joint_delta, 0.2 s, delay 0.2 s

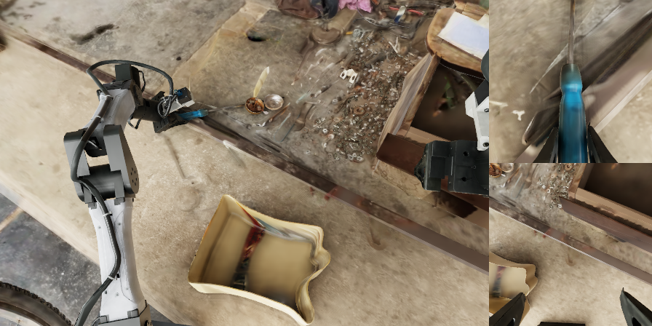R joints -13 78 100 -85 -7 -11, 278 -262 318, 47 2 -88, 0 -100 -2, 92. L joints 17 155 133 -48 42 82, 590 279 23, 44 -56 -70, -89 -37 -27, 27. Camera 9 2 729, 53 9 -85, 12 -99 -3

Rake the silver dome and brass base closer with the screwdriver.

L482484500409535630473
